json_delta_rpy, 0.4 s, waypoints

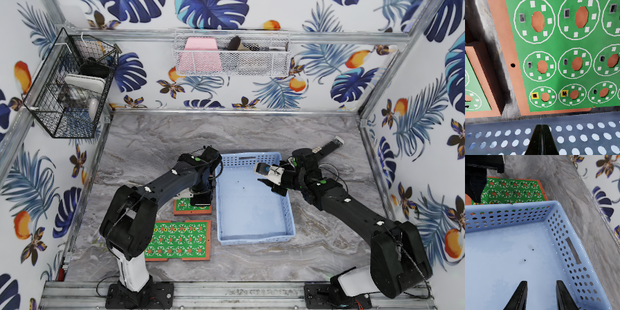R 347 -78 158, 45 68 -58, 89 -30 34, 29. L 298 118 66, 2 -8 -100, 100 -5 2, 2. Camera -110 43 981, 55 -2 -84, 0 -100 2

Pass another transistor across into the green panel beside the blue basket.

{"right": {"position": {"x": -0.3, "y": -0.1, "z": -0.1}, "rotation": {"roll": 0.0, "pitch": 0.1, "yaw": 0.1}, "grip": 0.32}, "left": {"position": {"x": -6.7, "y": 11.3, "z": -6.2}, "rotation": {"roll": 3.6, "pitch": 0.7, "yaw": 0.6}, "grip": 0.00}}
